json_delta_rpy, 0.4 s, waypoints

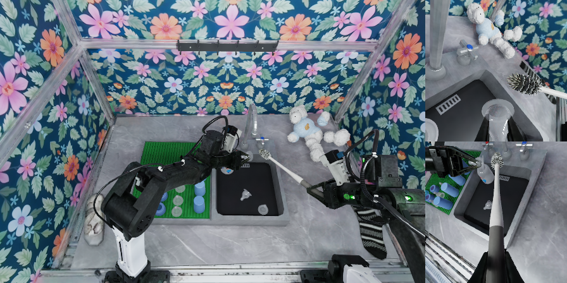R 206 -224 241, 49 50 -72, 39 -86 -32, 19. L 379 -48 164, 38 -83 -40, -64 -55 54, 18. Camera -116 86 856, 63 -2 -77, -1 -100 1

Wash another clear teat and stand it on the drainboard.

{"right": {"position": {"x": 1.3, "y": 2.4, "z": -0.4}, "rotation": {"roll": 0.4, "pitch": -0.2, "yaw": 0.2}, "grip": 0.00}, "left": {"position": {"x": 7.1, "y": -4.9, "z": 21.1}, "rotation": {"roll": -3.4, "pitch": -2.7, "yaw": -0.6}, "grip": 0.06}}
